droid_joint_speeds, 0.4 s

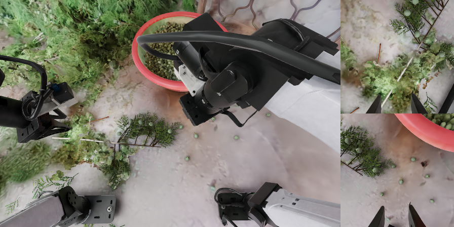R joints 39 82 77 -71 4 8, 230 -76 195, 22 11 -97, 51 -86 2, 28. L joints 24 75 61 -77 24 87, 214 270 157, 16 -36 -92, -89 -45 3, 34. Camera 57 -3 571, 40 -2 -92, -2 -100 2

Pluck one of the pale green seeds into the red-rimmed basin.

[0.17, 0.22, -0.14, 0.26, -0.05, -0.05, 0.70, -0.03, 0.17, -0.15, 0.09, -0.04, 0.49, 0.63]
